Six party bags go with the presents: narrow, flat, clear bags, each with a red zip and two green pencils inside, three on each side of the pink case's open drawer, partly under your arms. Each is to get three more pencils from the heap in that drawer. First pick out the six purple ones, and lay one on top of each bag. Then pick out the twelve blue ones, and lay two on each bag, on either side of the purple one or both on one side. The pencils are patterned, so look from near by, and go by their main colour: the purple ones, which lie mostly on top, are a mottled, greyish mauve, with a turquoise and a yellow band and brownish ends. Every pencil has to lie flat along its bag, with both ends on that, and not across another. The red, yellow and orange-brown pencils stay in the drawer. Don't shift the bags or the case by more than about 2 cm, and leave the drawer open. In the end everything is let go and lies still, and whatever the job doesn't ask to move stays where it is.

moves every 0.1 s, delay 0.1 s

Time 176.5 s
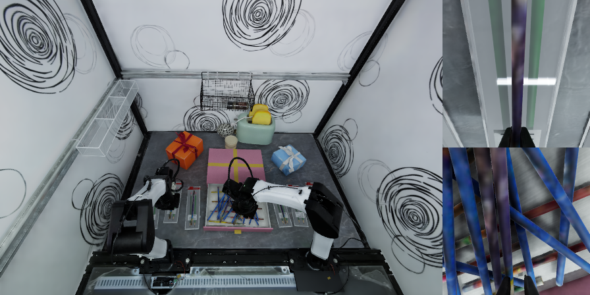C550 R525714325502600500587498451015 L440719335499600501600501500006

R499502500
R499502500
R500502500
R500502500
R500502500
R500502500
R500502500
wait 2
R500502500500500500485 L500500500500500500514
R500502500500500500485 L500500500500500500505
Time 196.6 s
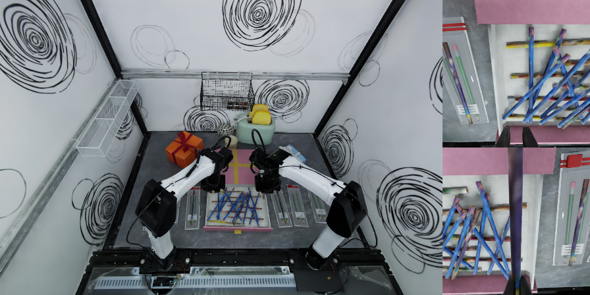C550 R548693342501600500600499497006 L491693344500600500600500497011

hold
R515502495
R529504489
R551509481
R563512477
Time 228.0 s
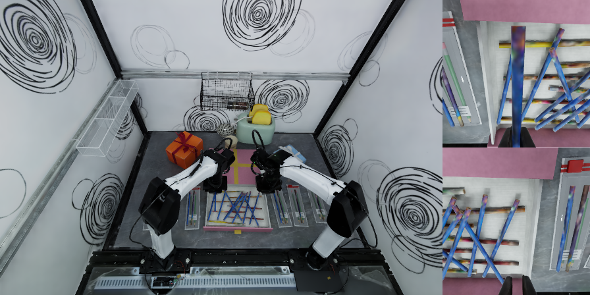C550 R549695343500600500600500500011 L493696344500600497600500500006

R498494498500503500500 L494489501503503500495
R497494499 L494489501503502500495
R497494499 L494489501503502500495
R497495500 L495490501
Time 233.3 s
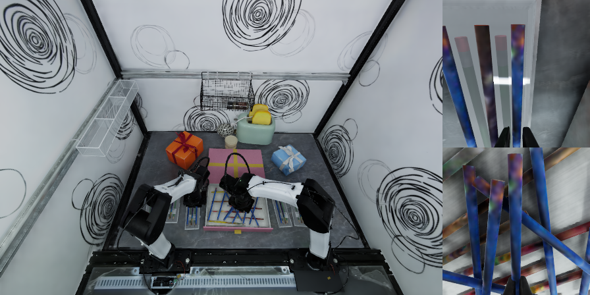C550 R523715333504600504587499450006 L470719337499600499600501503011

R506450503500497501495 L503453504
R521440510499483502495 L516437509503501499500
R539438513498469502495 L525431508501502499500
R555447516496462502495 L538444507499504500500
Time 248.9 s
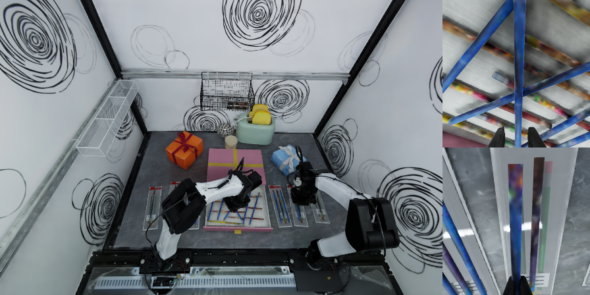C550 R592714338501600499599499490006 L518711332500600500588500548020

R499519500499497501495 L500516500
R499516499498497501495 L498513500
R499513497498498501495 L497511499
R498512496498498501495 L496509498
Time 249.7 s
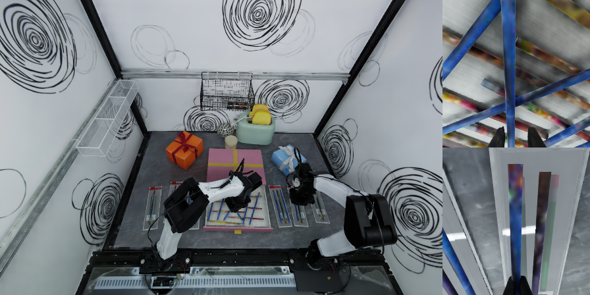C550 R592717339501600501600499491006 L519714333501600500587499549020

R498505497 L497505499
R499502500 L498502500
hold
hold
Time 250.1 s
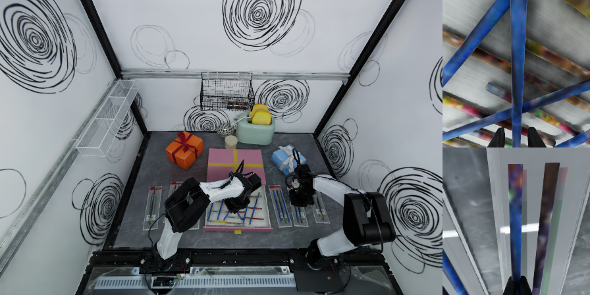C550 R592719338501600499600499492006 L518716332499600499587501549020

hold
hold
R499501499500500500514 L500499501500500500480
R499500499500500500505 L500500500500500500480
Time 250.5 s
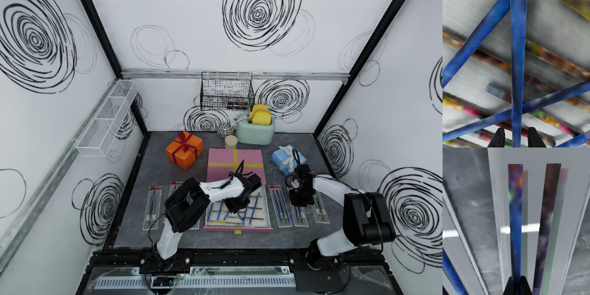C550 R592719338501600499600499493007 L518716333499600500587501549013

L500500500500500500494
L500500500500500500495
L500499500500500500495
hold
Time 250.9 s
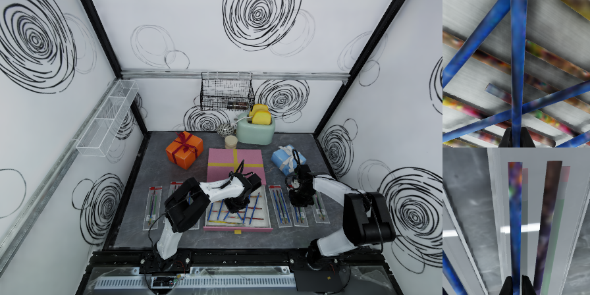C550 R592719338501600499600499493011 L518716333499600500587501549006

hold
R500492500 L500494500
R500484500 L500488500
R496464502 L499475501
R491446505 L499461502
R470437506 L489448507501509499495
R452439501500499500500 L477439509501519499495
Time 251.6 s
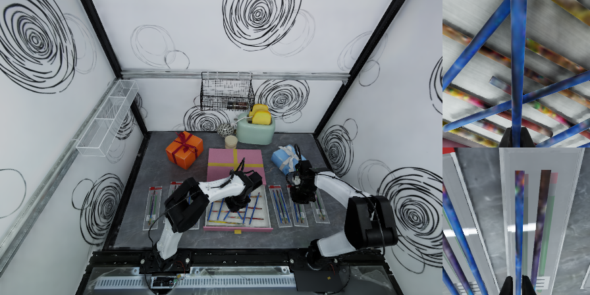C550 R590710340501600501600499494011 L518712333498600499588502548006

R436454495497499500500 L459443514500530499495
R431466494496502499500 L449452518500538499495
R431481496495505498500 L444467518500538500495
R432489498496506498500 L446478516499536501495
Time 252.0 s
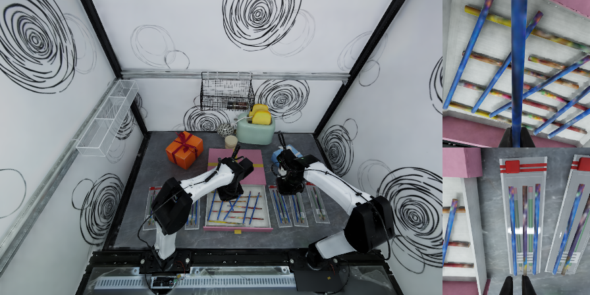C550 R568695342499600503600501502011 L507697339500600500596500528006

R446493500497507498500 L455487511499529501495
R459495502499507499500 L465490508499523500495
R480496501499507499500 L481492503500516499495
R493496501500506499500 L491491500501511498495
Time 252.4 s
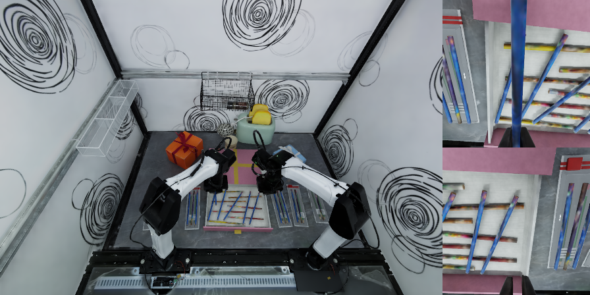C550 R549694342500600500600500502011 L493695344498600498600502505006

R499496501500505499500 L498491498502507498495
R500496502500503499500 L499491498502505498495
R499496502 L500491498502503498495
R499496502 L500491498502502498495
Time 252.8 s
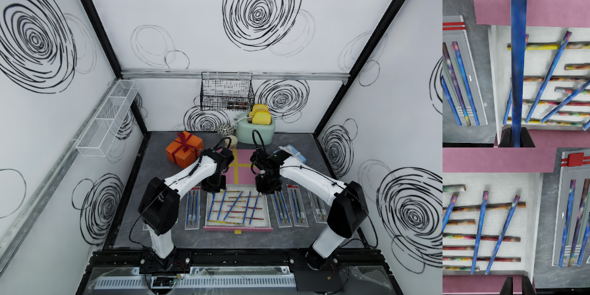C550 R549694342500600499600500498011 L491695344498600498600502499006

R500497502 L500492498
L499495499
hold
hold
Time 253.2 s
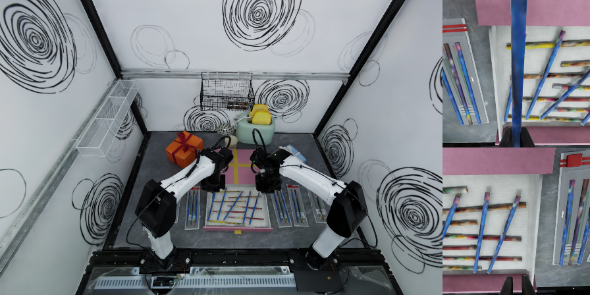C550 R548693342500600499600500497011 L491692344500600500600500498006

hold
hold
hold
R496504492501503500510 L484503498
R493508482501506500510 L467505496
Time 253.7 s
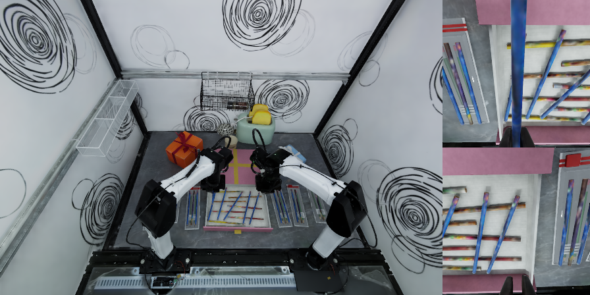C550 R548693342501600499600499496012 L491693344499600500600501497006

R487517473501515500506 L444507494
R483522470501523501500 L433505495
R483525477503529502500 L429508496503502498495
R484529484504532503500 L429512497503503498495
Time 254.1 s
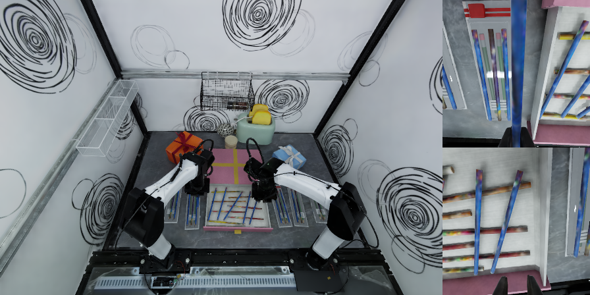C550 R545700333504600496599495485020 L471695340498600497600502502006

R488530492504526504500 L431519498503504498495
R491529497504518504500 L431525499503505499495
R492525502504511504500 L442531501503507499495
R493524503503506503500 L452536504504508499495
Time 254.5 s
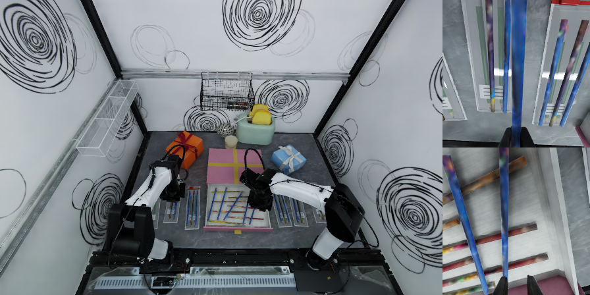C550 R542709330503600498593496463020 L446702336499600495600501507006

R495521503502503502500 L471535509505508499495
R497520502 L483534512505507500495
R498516500 L493529514505506500495
R499515500 L497524513505504500495
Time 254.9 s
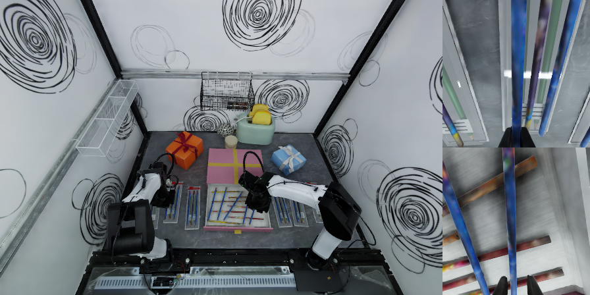C550 R540714331501600500591499460020 L437713334500600495600500503006

R499513499 L498518512504502500495
R499512499 L498514511503500500495
R500509498 L498510509
R502507498 L498507507
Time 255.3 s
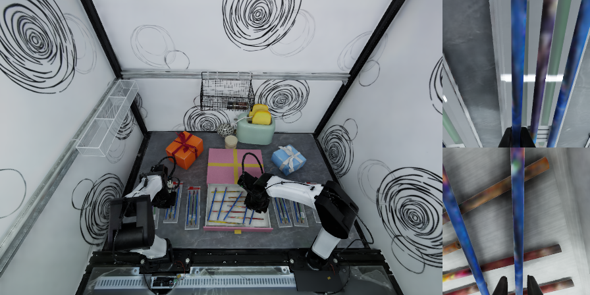C550 R539717332501600500591500459020 L436717336500600498600500500006

R502506497 L498505505
R503506497 L498505504
R503506496 L499505503
R503505496 L499505503
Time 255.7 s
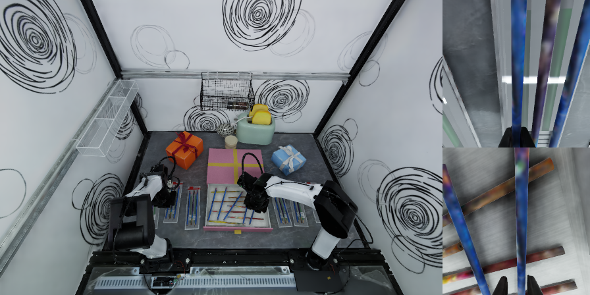C550 R539717332500600501591500459020 L436718337500600499600500500006

R503504496 L499504502
R501502498 L499502502
hold
hold
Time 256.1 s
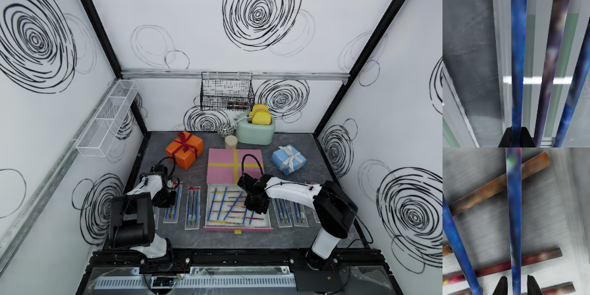C550 R540718331501600500591499460020 L436719337500600499600500501006

hold
hold
R501500500499500500480 L500500500500500500514
R501500500499500500480 L500500500500500500505
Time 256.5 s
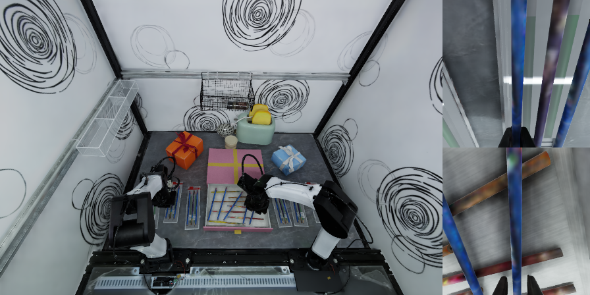C550 R539718331501600500591499460013 L436719337500600499600500501007

R500500500500500500494
R500500500500500500495
R501500500500500500495
hold
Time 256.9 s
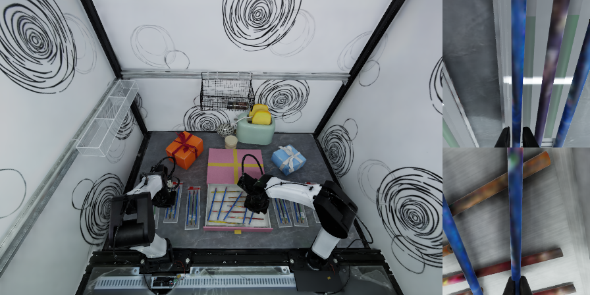C550 R539718331501600500591499460006 L436719337500600499600500501011

hold
R500497500 L500492500
R500493500 L500485500
R501486500 L505466500
R500480500 L509449503
R500468501 L529440506502501501500
R498458504 L548441504
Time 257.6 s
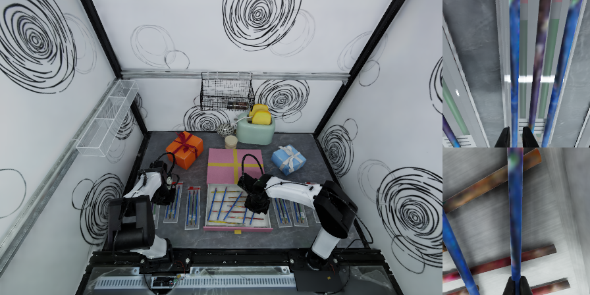C550 R540717330503600498591497460006 L437710339500600500600500500011

R501448507501494502495 L566454499498500500500
R506443509501489502495 L570465496497496500500
R513448513501481501495 L572476497497494500500
R519454514500474500495 L572483500497492500500
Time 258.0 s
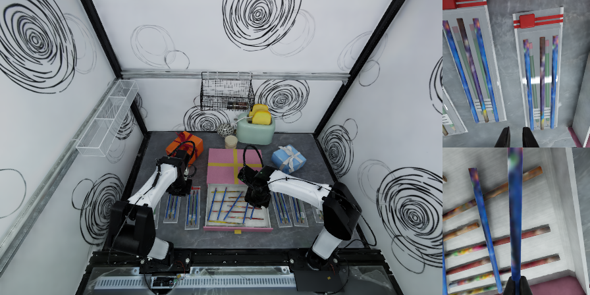C550 R539705334501600500593499464006 L459696342500600503600501491011

R521465515500473500495 L571489503497492500500
R521473517500474500495 L569491505498491500500
R517480515500479501495 L555493504499491500500
R513484514501483501495 L542494502499492500500
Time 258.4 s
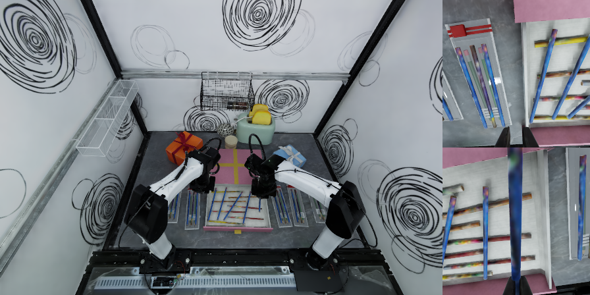C550 R545697339502600499599498484006 L483694344499600501600501491011

R507488509501488501495 L522494499499493500500
R502491505501492501495 L509494499499494500500
R500492503501494501495 L502495497499495500500
R499492503501496501495 L501495497499497500500
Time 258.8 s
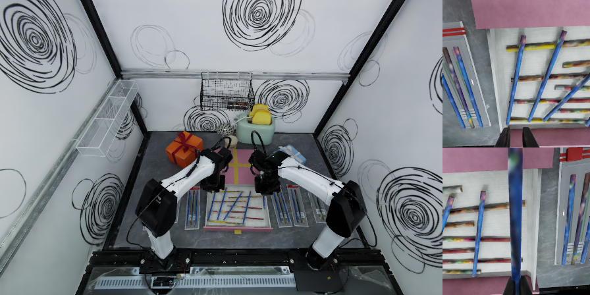C550 R548695341502600498600498494006 L491694345500600500600500495011

R499492504502498501495 L502495498
R499493504 L502495498
R499494503 L502496499
R500496502 L501498499
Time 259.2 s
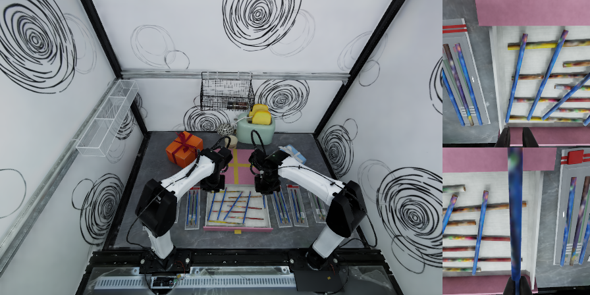C550 R548694342502600499600498496006 L491693344500600500600500497011

R500497502
R500498501
hold
hold
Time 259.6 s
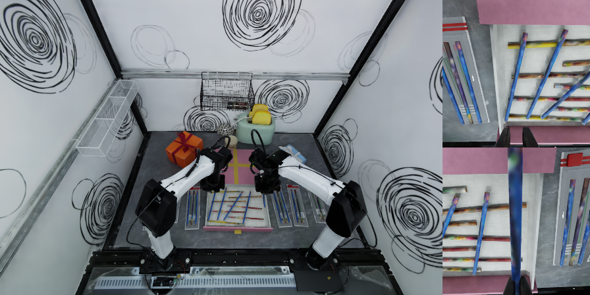C550 R548694342501600500600499497006 L491693344500600499600500498011

hold
R517500498 L506504495501503500510
R533502496 L510508489501505500510
R556506491 L518520486501512500505
R568509489 L522530486500517500500
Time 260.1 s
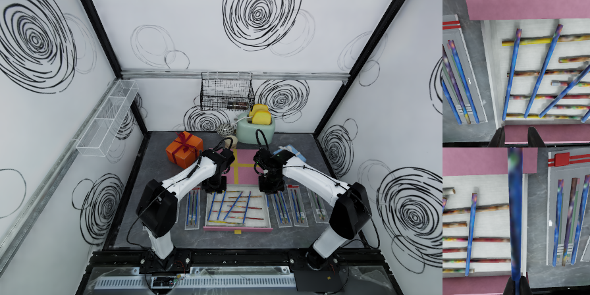C550 R555694342502600499600498494006 L493694342499600499600501494020

R573514489501498501495 L521536491501518499500
R572518490501497501495 L518540496501518499500
R569525491501495501495 L511539499502512499500
R566530492501494502495 L507535502502508499500
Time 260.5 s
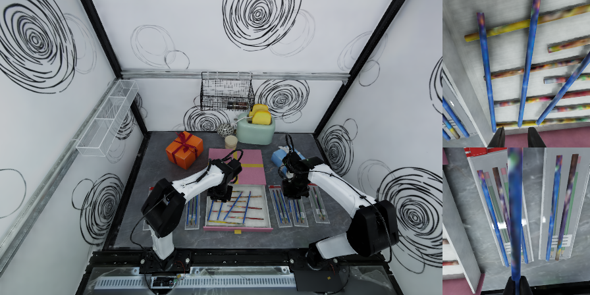C550 R581697337502600498599498488006 L499704337498600498598501478020

R554536495502493502495 L506528505502505498500
R543540498503492502495 L505524506502503498500
R523538502504492502495 L504521505502502499500
R510536506504492501495 L503519503
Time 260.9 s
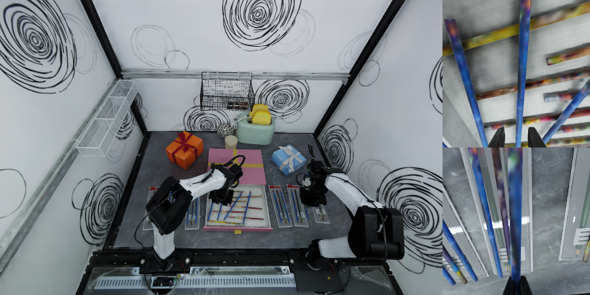C550 R600708333501600496599498487006 L500711338499600499597501475020

R501530507503494501495 L502517503
R499528506502496501495 L501515502
R498522504502498501495 L500513501
R498518502 L500512500
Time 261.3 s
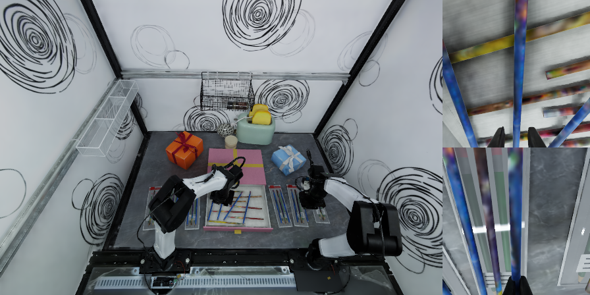C550 R602715334501600499600499492006 L501715339500600500597500475020

R498514500 L499510500
R498511499 L498509499
R497509498 L498508498
R497509496 L497507498
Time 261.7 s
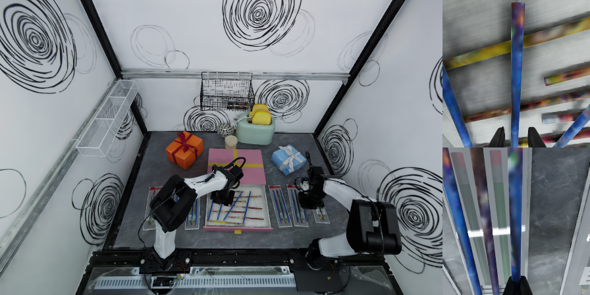C550 R602717335502600502600499492006 L502716340500600500597500475020

R497509495498499502495 L497507498
R497509495498499502495 L497507497
R497507496 L497506498
R498504498 L499504499
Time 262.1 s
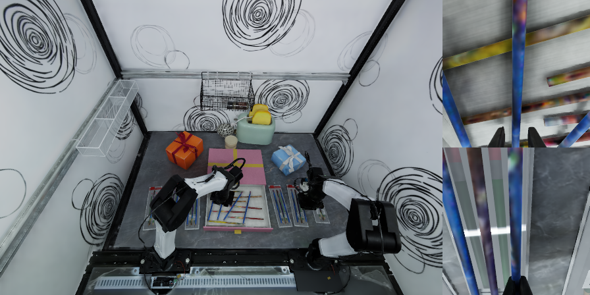C550 R602719334501600500600499493006 L502717339500600499597500474020

hold
hold
hold
hold
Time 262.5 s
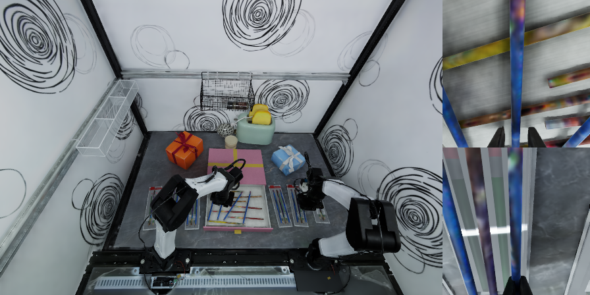C550 R602719334501600500600499493006 L502718339500600500596500473020

hold
hold
hold
hold
R500500500499500500514 L499500500500500500480
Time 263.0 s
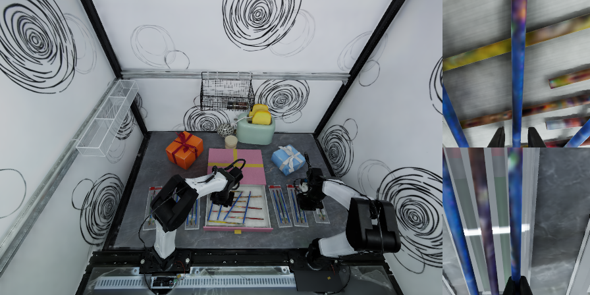C550 R601719334500600500600500493006 L501718339499600500596501473020

R500500500499500500505 L500500500500500500480
L500499500500500500494
R501498501 L500499500500500500495
R501498502 L500500500500500500495
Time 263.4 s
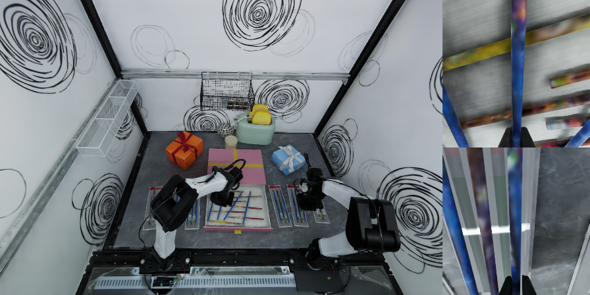C550 R601720334500600500600500493011 L501718339499600500596501473006

R501498502
R500498502
R500491502 L500496500
R501484502 L500492499
R497467502 L499489499
R492454501 L499485499
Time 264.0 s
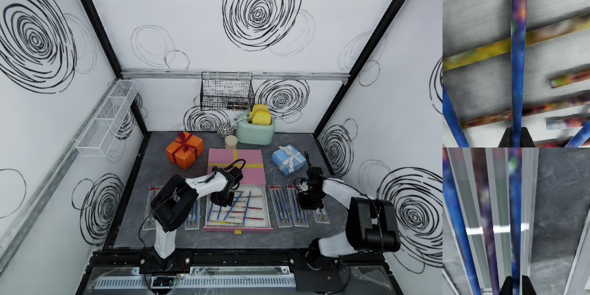C550 R601718335500600499600500493011 L501718339499600500596501473006

R473445502 L500477500
R455444500500500500500 L501471501
R438456497497500500500 L502459503
R433467495496503499500 L500450503502499497494
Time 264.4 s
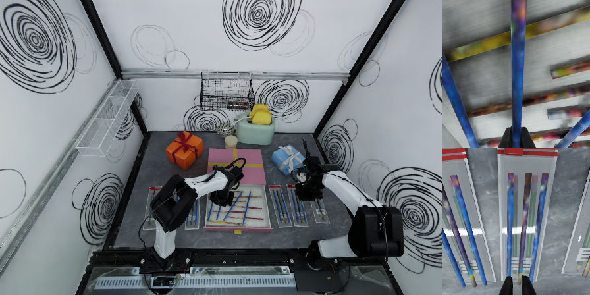C550 R592702339500600504600500499011 L501715338497600498596502473006

R431478496496505499500 L493443505502493497495
R431487499495507498500 L486440506502486498495
R434492503497509498500 L478451508500482499495
R435494505498509499500 L472461508500479500495
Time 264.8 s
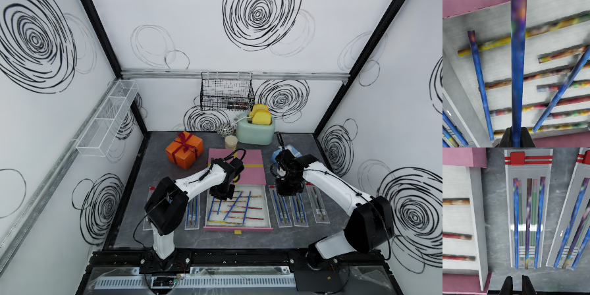C550 R567694341500600501600500504011 L500701341500600500598501478006

R449496504499509499500 L472475506499483500495
R461497503499508499500 L476481505500487500495
R480498500499507498500 L486484504501492499495
R492498498500506498500 L494485503502495498495
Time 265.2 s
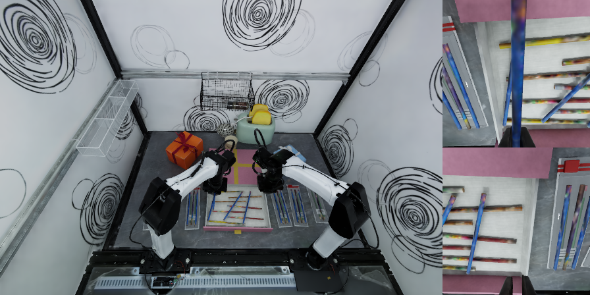C550 R550693343499600500600501501011 L492696343498600498600502493006

R499499496500504499500 L498486502503496498495
R501499497500503499500 L499486502503497497495
R501499498 L499486503503497497495
R501499498 L500486502503497497495
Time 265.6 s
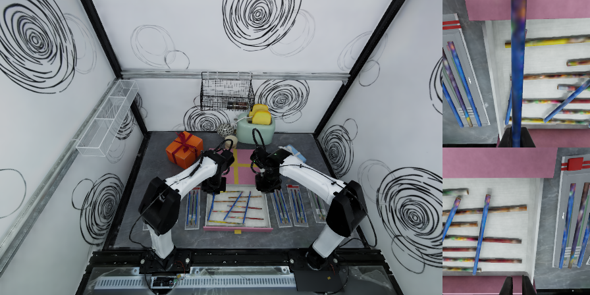C550 R548693343500600499600500498011 L492696343497600497600503495006

R500499498 L500487502503498498495
R500499498 L500492502
L500497501
hold
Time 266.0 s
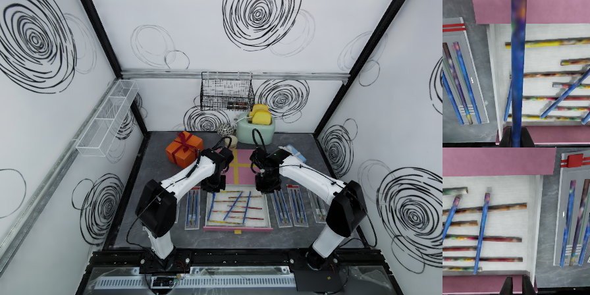C550 R548693342500600499600500496011 L492693344499600500600501496006

hold
hold
hold
R495501495501501500505 L483502498
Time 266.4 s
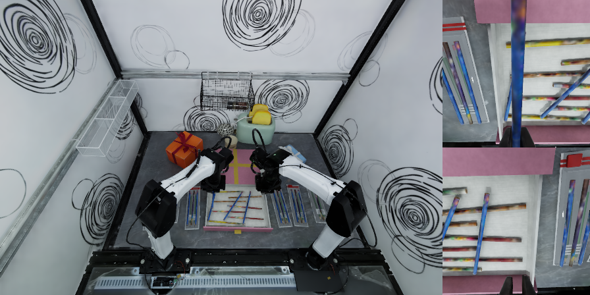C550 R548693342500600499600500496011 L491692344499600500600501497006

R489504489501502500505 L466504496500499500495
R479510482500507500500 L442507491
R472514480501512501500 L430508489500500500495
R468521482501518501500 L426511489
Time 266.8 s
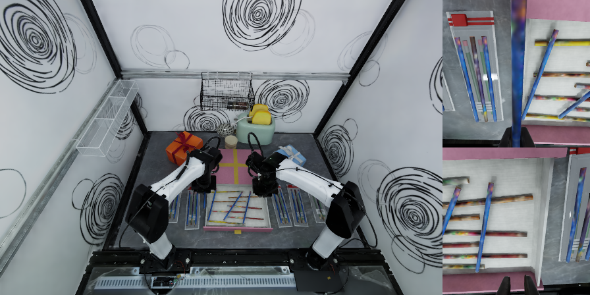C550 R544695338502600498600498495015 L478693342499600499600501503006

R467528485501523501500 L427513490501503499495
R473535491501523501500 L427517490501504499495
R479540495500521500500 L428519490501505500495
R487538500500515501500 L430524491501506500495
